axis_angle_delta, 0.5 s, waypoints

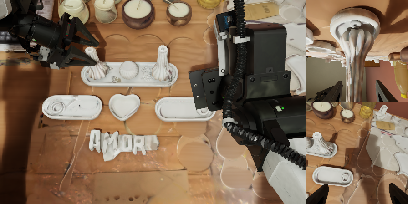R 334 -198 179, 72 -4 -70, 14 -97 20, 93. L 449 83 90, 0 -79 -62, 100 -1 0, 52. Camera 43 -66 625, 46 1 -89, 1 -100 0

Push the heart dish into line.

right position: 0.0 0.0 0.0; rotation: 0.90 -0.30 0.31 0.2; gripper: 9.4
left position: -2.9 2.9 10.5; rotation: 0.80 -0.54 0.26 11.0; gripper: 6.7
